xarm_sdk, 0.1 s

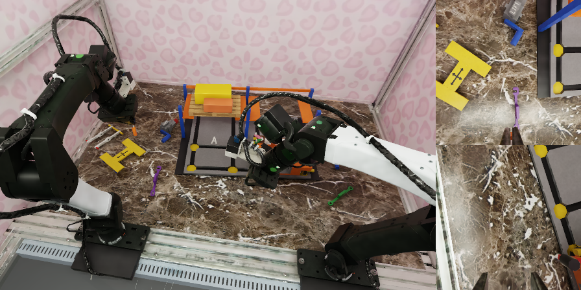R 146 -57 168, 13 47 -87, 98 -18 4, 36. L 261 303 212, 36 -15 -92, 6 -98 18, 3. Camera -278 -32 746, 67 10 -74, 15 -99 0
right.set_servo_cartesian([146.4, -56.8, 167.6, 177.1, -29.1, 80.8])
right.set_gripper_position(314)
left.set_servo_cartesian([261.2, 303.2, 212.5, 168.7, -19.9, 7.5])
left.set_gripper_position(26)

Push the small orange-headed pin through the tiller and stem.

right.set_servo_cartesian([186.1, -42.9, 200.0, 180.8, -40.8, 70.5])
right.set_gripper_position(300)
left.set_servo_cartesian([270.0, 261.8, 226.2, 157.7, -11.5, 16.5])
left.set_gripper_position(0)
